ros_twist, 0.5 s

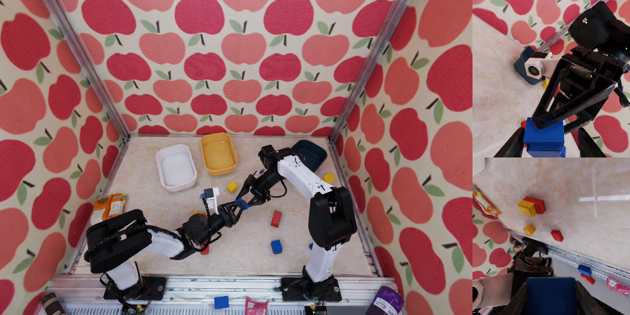R 263 -71 166, -29 67 -69, -37 -74 -56, 47. L 247 -54 172, 66 -75 -1, -44 -39 81, 55. Camera -115 -41 894, 63 0 -78, 0 -100 1

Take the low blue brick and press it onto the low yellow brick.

right_twist: {linear: {x: 0.000, y: 0.000, z: 0.000}, angular: {x: 0.00, y: 0.00, z: 0.00}}
right_gripper: {position: 0.037}
left_twist: {linear: {x: 0.002, y: -0.001, z: -0.001}, angular: {x: 0.00, y: 0.00, z: 0.01}}
left_gripper: {position: 0.052}
